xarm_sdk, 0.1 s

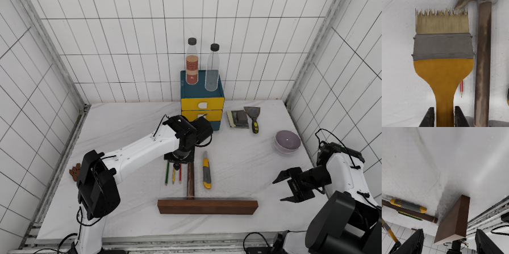R 188 -330 117, 8 49 -87, -94 -24 -22, 58. L 315 32 139, 31 18 -93, -3 -98 -20, 20. Camera -93 -14 805, 64 -1 -77, -2 -100 0
right.set_servo_cartesian([188.5, -330.5, 117.3, -165.6, 26.5, -69.2])
right.set_gripper_position(523)
left.set_servo_cartesian([314.6, 32.4, 138.9, -167.7, -17.1, -5.6])
left.set_gripper_position(181)

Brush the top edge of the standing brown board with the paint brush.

right.set_servo_cartesian([149.7, -291.0, 125.0, -179.1, 39.4, -90.4])
right.set_gripper_position(527)
left.set_servo_cartesian([275.2, -24.6, 183.5, -173.0, -16.5, -31.7])
left.set_gripper_position(0)
